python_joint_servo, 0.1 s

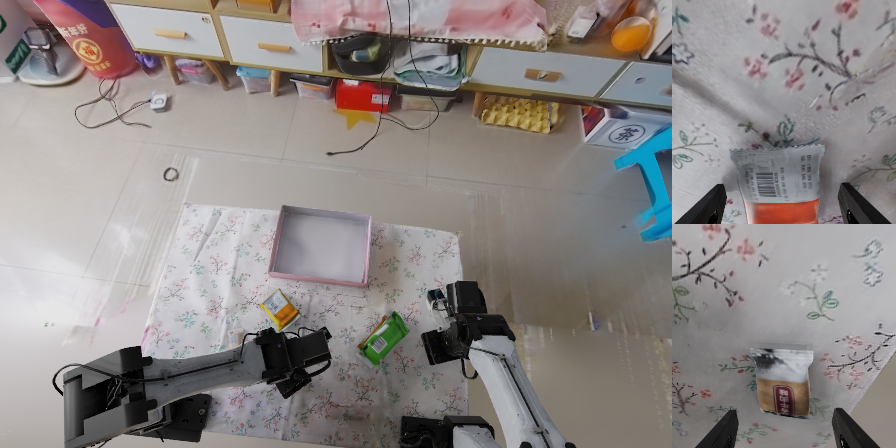R joints 5 75 40 -54 0 -14, 186 -296 40, 0 -1 -100, 32 -95 0, 64. L joints -66 98 55 -46 0 -16, 111 54 14, 0 -1 -100, -77 -64 0, 75. Camera 70 -48 920, 41 3 -91, 10 -99 2
right.servo_j([0.081, 1.314, 0.690, -0.949, 0.007, -0.249])
right.gripper.move(0.064)
left.servo_j([-1.159, 1.717, 0.953, -0.800, 0.006, -0.286])
left.gripper.move(0.075)

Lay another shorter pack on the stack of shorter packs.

right.gripper.move(0.065)
left.servo_j([-1.158, 1.714, 0.931, -0.798, 0.006, -0.289])
left.gripper.move(0.076)
